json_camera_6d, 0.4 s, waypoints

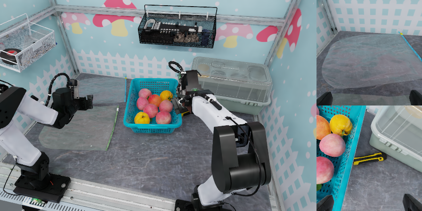R 131 -16 820, 11 0 99, 94 -33 -10, 88. L -380 -44 955, 4 -42 90, 100 3 -2, 94. Camera 744, 0 -73 -69
{"right": {"position": [0.131, -0.016, 0.820], "rotation": [-0.323, -0.946, 0.034, 0.940, -0.325, -0.105], "gripper": 0.088}, "left": {"position": [-0.380, -0.044, 0.955], "rotation": [0.019, -0.905, -0.425, 0.999, 0.033, -0.024], "gripper": 0.094}}

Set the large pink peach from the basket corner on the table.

{"right": {"position": [0.029, -0.015, 0.825], "rotation": [-0.604, -0.669, 0.433, 0.783, -0.598, 0.169], "gripper": 0.088}, "left": {"position": [-0.380, -0.044, 0.955], "rotation": [0.019, -0.905, -0.425, 0.999, 0.033, -0.024], "gripper": 0.094}}
